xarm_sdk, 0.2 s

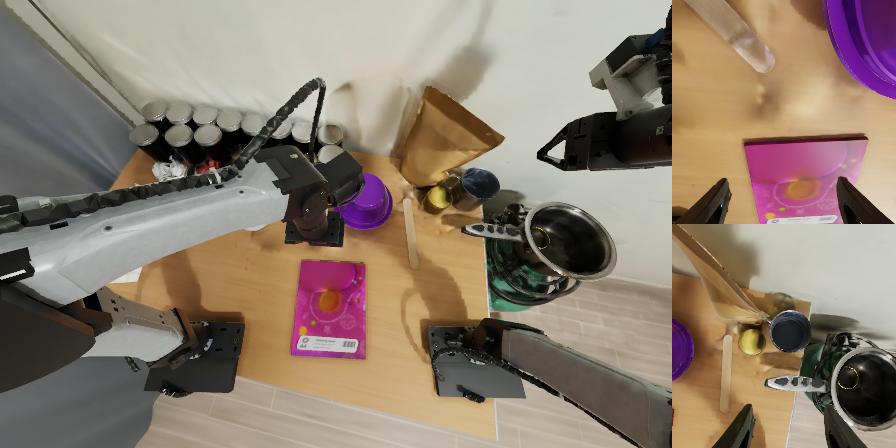R 294 -350 303, 51 -6 -86, 1 -100 8, 51. L 214 43 101, 2 -4 -100, -5 -100 3, 76. Camera 57 -2 572, 38 1 -92, 2 -100 0
right.set_servo_cartesian([294.2, -350.1, 302.7, 174.8, -30.7, 3.5])
right.set_gripper_position(468)
left.set_servo_cartesian([213.9, 43.5, 100.8, 178.0, -1.0, -3.1])
left.set_gripper_position(695)

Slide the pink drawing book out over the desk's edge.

right.set_servo_cartesian([287.5, -352.1, 315.8, 178.5, -29.9, 2.2])
right.set_gripper_position(473)
left.set_servo_cartesian([211.0, 47.5, 97.6, 179.1, -0.2, -2.7])
left.set_gripper_position(691)
